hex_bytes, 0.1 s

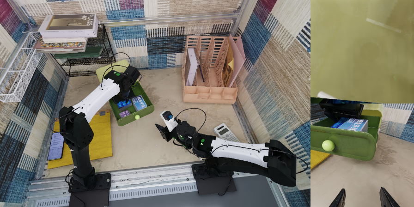R 14 727 368, -65 32 69, 73 -1 69, 50. L -196 721 513, -26 90 34, 88 8 46, 67. Camera 901, -2 84 55, 100 2 0

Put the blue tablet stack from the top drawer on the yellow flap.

8008008008008008007177FF8028047FC7F8801B6C
